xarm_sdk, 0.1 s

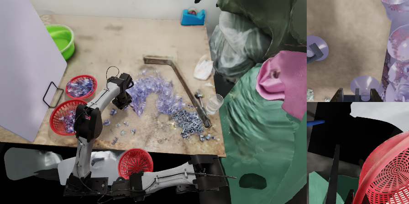R 2 -1 71, 18 1 -98, 93 33 17, 10. L 431 107 49, 3 1 -100, 67 -75 1, 35. Camera -81 -49 957, 51 -2 -86, -3 -100 1
right.set_servo_cartesian([1.5, -0.7, 71.3, 170.0, 2.8, 109.2])
right.set_gripper_position(88)
left.set_servo_cartesian([431.1, 107.1, 48.7, 179.2, -1.7, 41.7])
left.set_gripper_position(327)

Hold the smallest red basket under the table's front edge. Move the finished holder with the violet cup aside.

right.set_servo_cartesian([-13.4, 4.6, 2.8, 167.8, 3.7, 103.9])
right.set_gripper_position(15)
left.set_servo_cartesian([427.9, 113.3, 19.1, 181.2, -0.3, 40.6])
left.set_gripper_position(281)
